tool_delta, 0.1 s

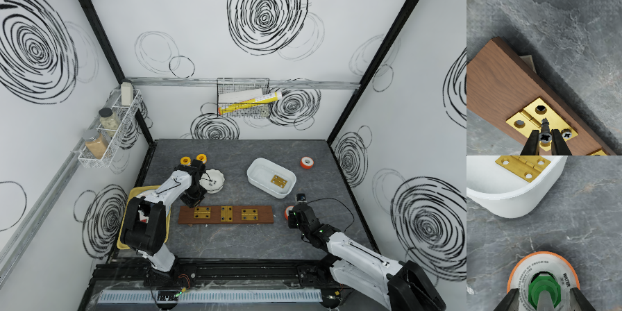R 304 849 368, 0 71 70, 100 0 1, 45. L -153 821 396, 0 100 0, 64 0 77, 12. Camera 900, 2 77 64, 100 -2 0

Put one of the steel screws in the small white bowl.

R507499500500504502501 L511528484501500500499
